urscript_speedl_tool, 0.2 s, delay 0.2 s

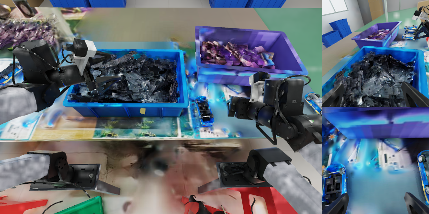R 292 451 307, 0 69 73, 100 6 -6, 86. L -156 341 375, 87 15 47, 44 21 -87, 91. Camera 556, 1 84 54, 100 -1 0

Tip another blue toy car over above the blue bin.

speedl(in_tool([0.001, 0.122, 0.013, -0.06, 0.03, 0.01]), a=5) # right
rq_move(17) # right
speedl(in_tool([0.000, 0.000, 0.000, 0.00, 0.00, 0.00]), a=5) # left
rq_move(0) # left
